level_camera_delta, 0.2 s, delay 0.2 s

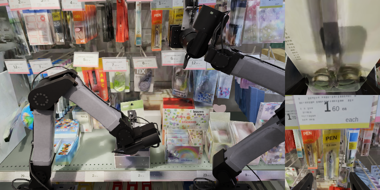R 135 76 725, -3 -12 99, 100 0 3, 60. L -39 503 726, 1 44 90, 100 -5 1, 83. Camera 609, 0 39 92, 100 1 0

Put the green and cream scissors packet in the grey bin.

R500500500500500500499 L492535503498501507459
